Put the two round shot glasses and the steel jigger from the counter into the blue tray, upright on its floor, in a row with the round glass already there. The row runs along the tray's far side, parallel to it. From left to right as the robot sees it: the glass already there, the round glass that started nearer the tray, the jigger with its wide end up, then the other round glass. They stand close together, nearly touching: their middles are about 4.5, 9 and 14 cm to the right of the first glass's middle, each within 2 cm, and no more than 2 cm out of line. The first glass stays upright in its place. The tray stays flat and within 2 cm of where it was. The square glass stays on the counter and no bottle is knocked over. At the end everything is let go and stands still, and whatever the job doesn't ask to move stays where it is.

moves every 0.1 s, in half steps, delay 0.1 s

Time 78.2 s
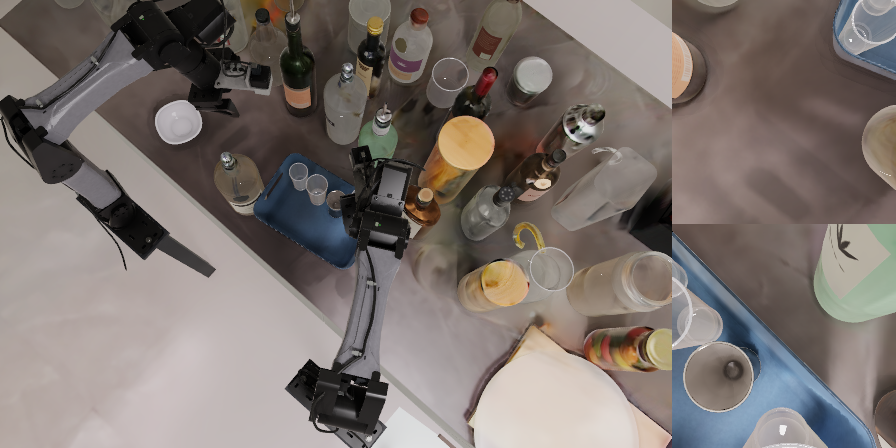C578 R516761320489589544597501523047 L459743363541591495486501401054

R498530499508500500500
R498524499508500500500
R497518497506500498500
R497518497
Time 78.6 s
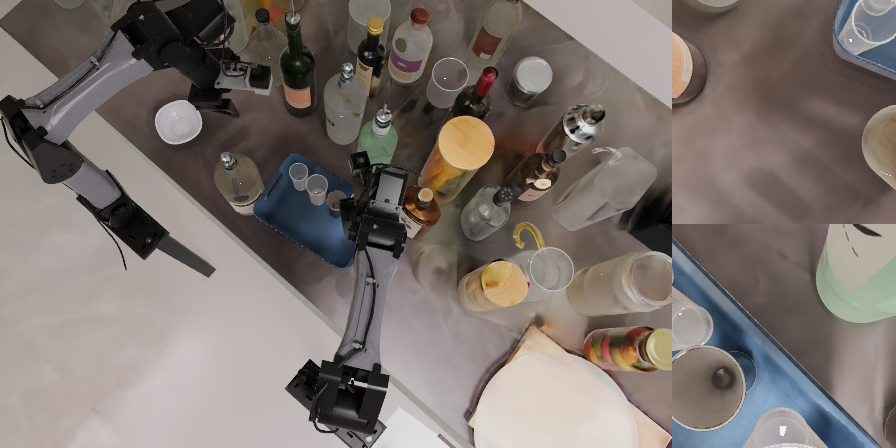C578 R516768320489589545597500523047 L459743363541591495486501401054

R496518493
R497524490
R497524490
R497524490
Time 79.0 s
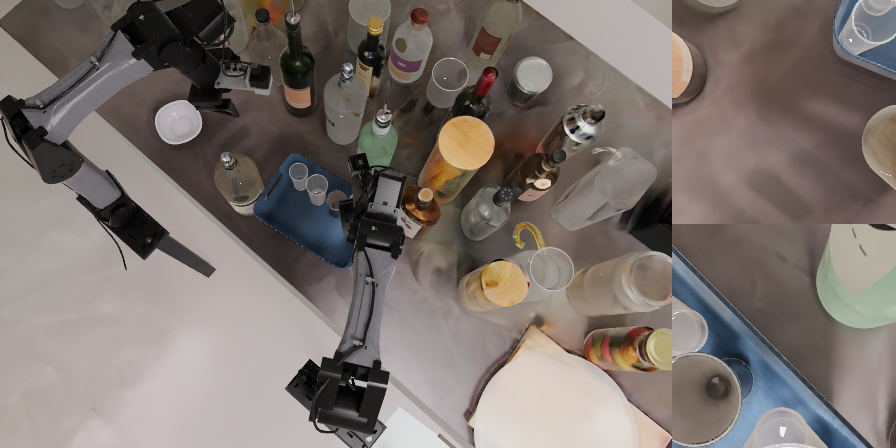C578 R516771321490588546597500523047 L459743363541591495486501401054

R497524490
R497526490
R497520488
R497518490
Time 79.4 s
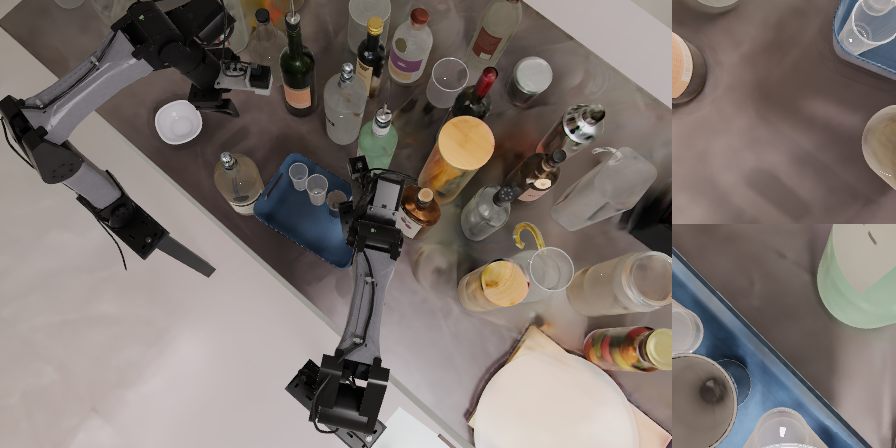C578 R516774321490588547597499523047 L459743363541591495486501401054

R497522488
R497526488
R495528487
R495526489
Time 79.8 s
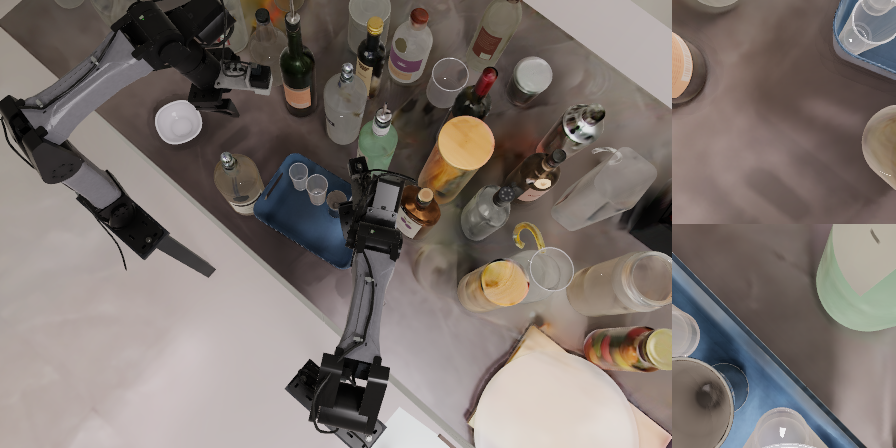C578 R516775321490587548597499523047 L459743363541591495486501401054

R497526488
R496524486
R498522486
R498520486
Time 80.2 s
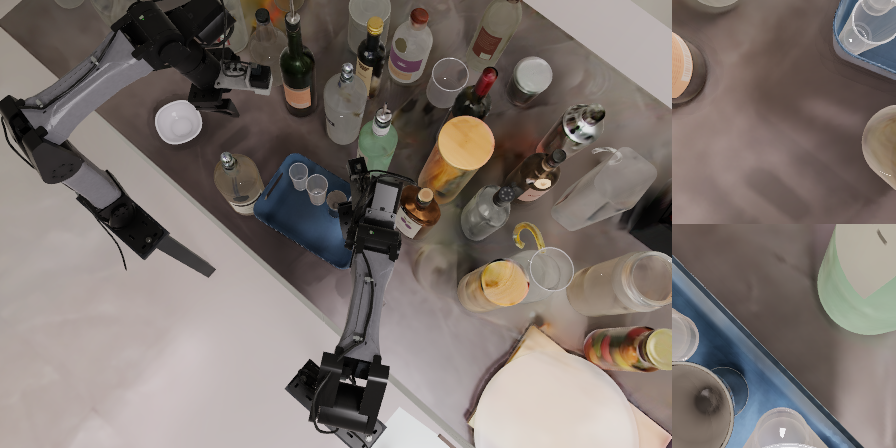C578 R516776322490587549597498523047 L459743363541591495486501401054

R498520486
R498520486
R498518486
R497510490
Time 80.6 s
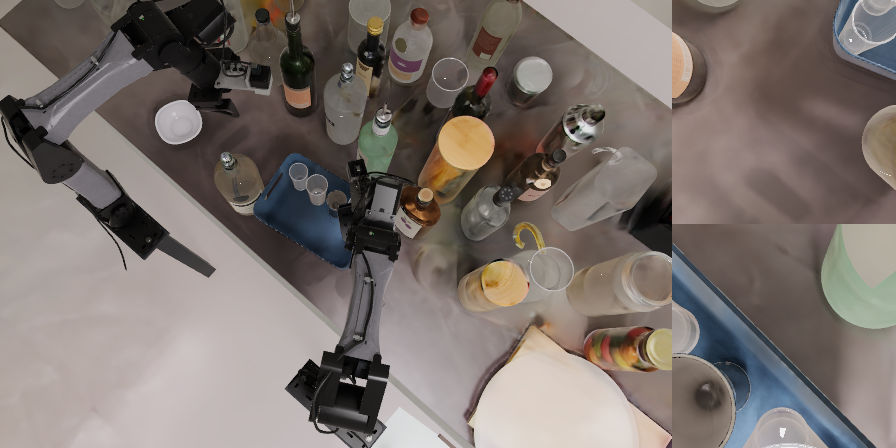C578 R516778321490587547597499523047 L459743363541591495486501401054

R499504496
hold
hold
R500500500500500500514
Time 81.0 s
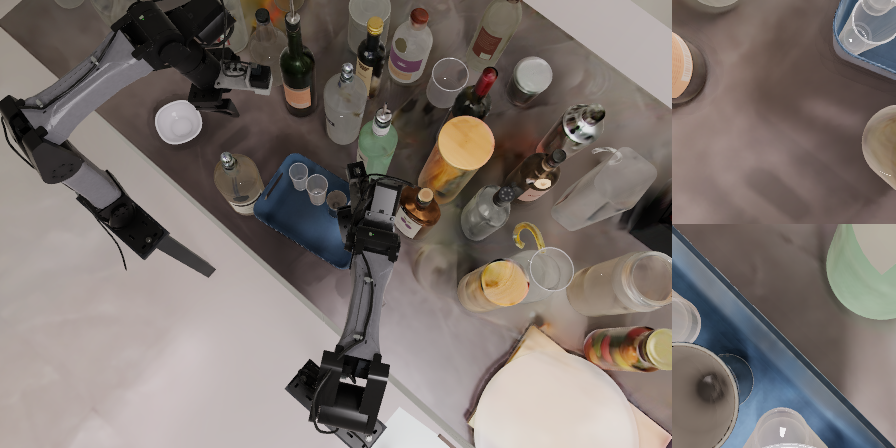C578 R515779320490588547597499523047 L459743363541591495486501401054

R500500500501500502508
hold
hold
R499500496
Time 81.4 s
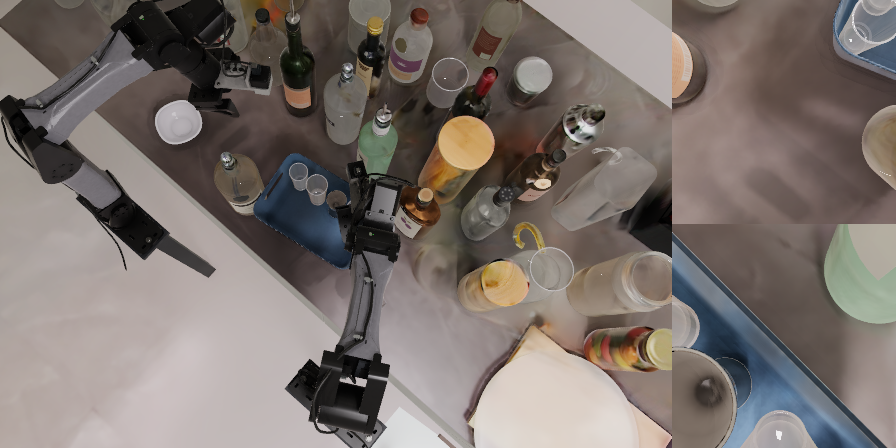C578 R516778320490588547597499523055 L459743363541591495486501401054

R499502496
R499502496
R497490495
R494478493
R487446489
R484414486
R485374483
R489348480
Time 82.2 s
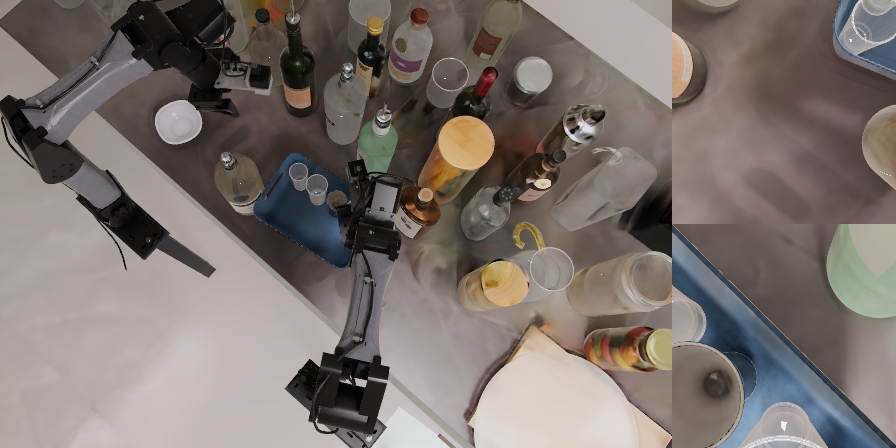C578 R515772321489588546597500522055 L459743363541591495486501401054

R501344471
R511354464
R508406459492500500500
R504452460490498501500
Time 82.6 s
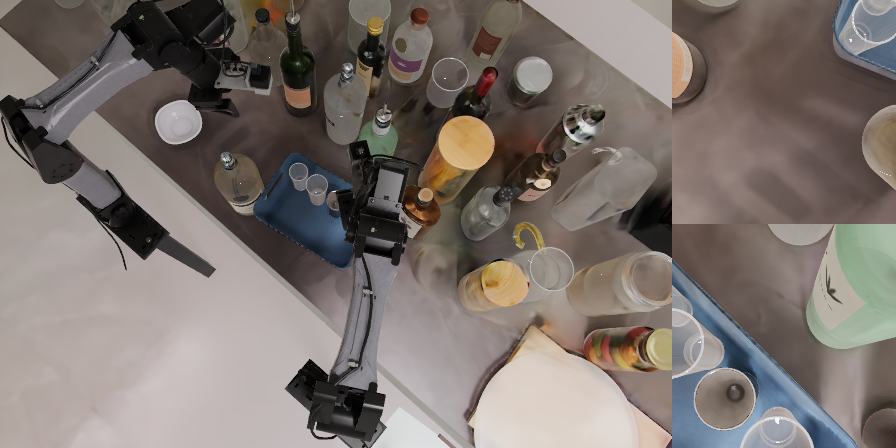C578 R516751322490585552598498522055 L459743363541591495486501401054

R496492462486496502500
R496492470490496501500
R499488480
R500484485
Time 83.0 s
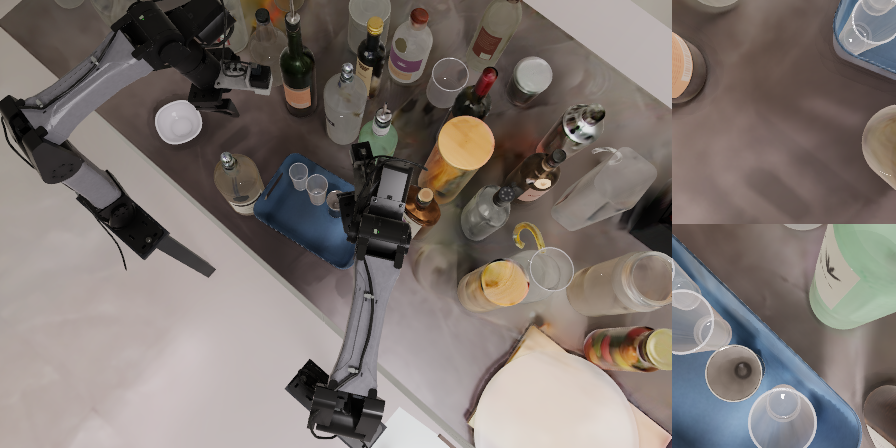C578 R516749318490588547598500521055 L459743363541591495486501401054

R501484489
R502486493
R501490496
R499492498
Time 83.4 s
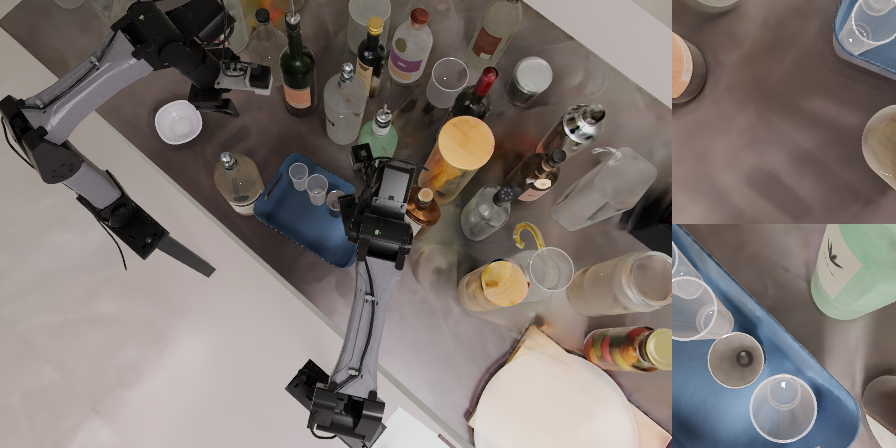C578 R516748317489588546597500523055 L459743363541591495486501401054

R498492501
R499494502
R498494501
R500494500
R501494502
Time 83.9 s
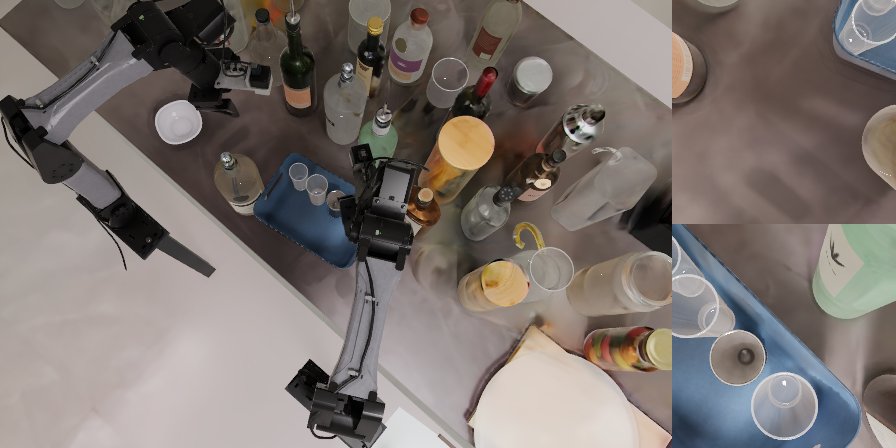C578 R516748317489588546597500523055 L459743363541591495486501401054

R501496502
hold
hold
hold
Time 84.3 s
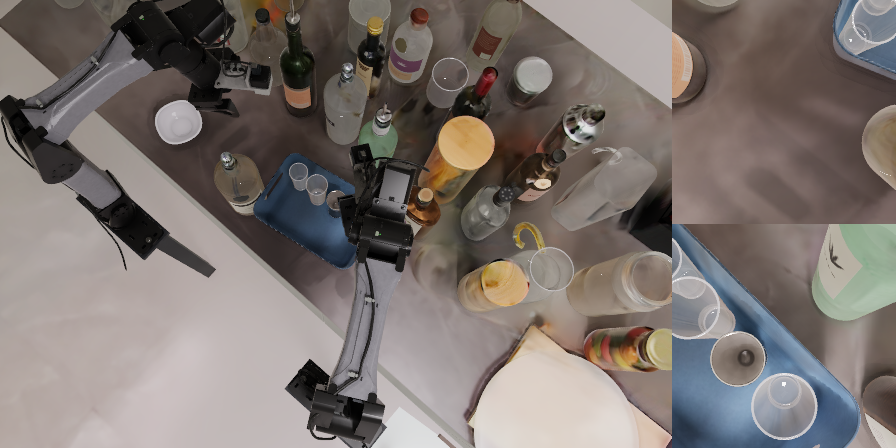C578 R516747317489588546597500523055 L459743363541591495486501401054

hold
hold
hold
hold
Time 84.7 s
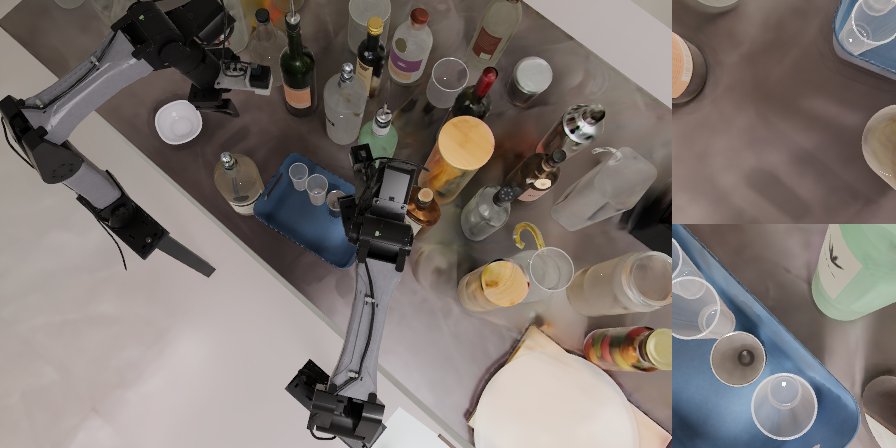C578 R516747317489588546597500523055 L459743363541591495486501401054

hold
hold
hold
hold
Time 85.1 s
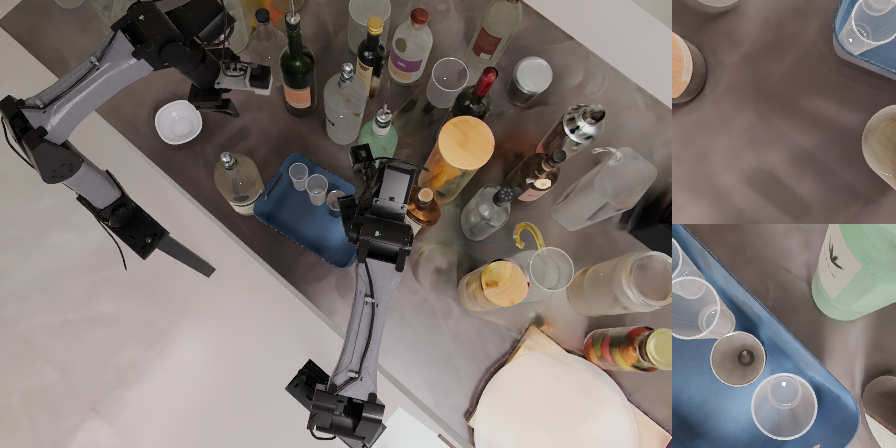C578 R516747317489588546597500523055 L459743363541591495486501401054

hold
hold
hold
hold
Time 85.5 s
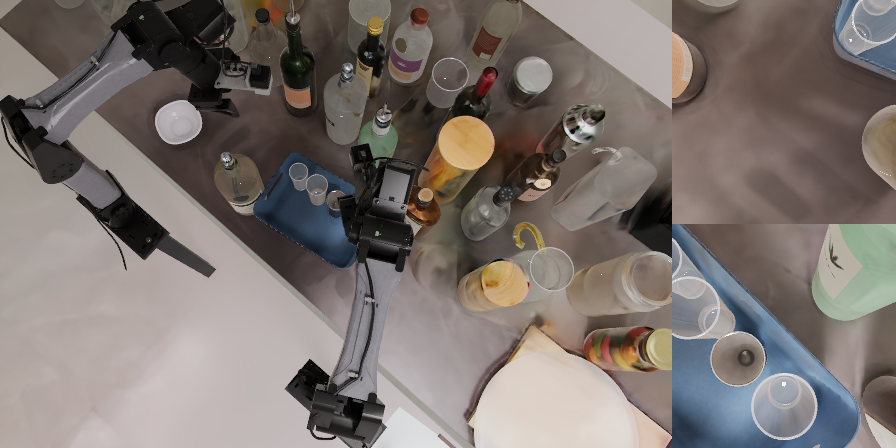C578 R516747317489588546597500523055 L459743363541591495486501401054

done
